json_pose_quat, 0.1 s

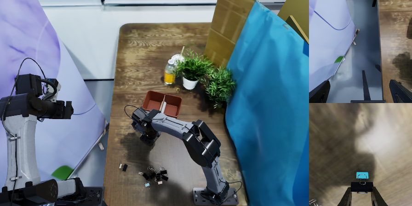R 258 -11 37, 1 2 -100, 81 -58 -1, 31. L 274 352 312, 46 0 -89, 0 -100 0, 92. Camera -111 -20 965, 55 -1 -84, 0 -100 1
{"right": {"position": [0.258, -0.011, 0.037], "rotation": [0.010, -0.889, -0.458, -0.008], "gripper": 0.031}, "left": {"position": [0.274, 0.352, 0.312], "rotation": [0.001, -0.972, 0.002, -0.235], "gripper": 0.092}}

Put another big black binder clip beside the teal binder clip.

{"right": {"position": [0.257, -0.018, 0.021], "rotation": [-0.002, -0.889, -0.458, 0.008], "gripper": 0.043}, "left": {"rotation": [0.001, -0.972, 0.002, -0.236]}}
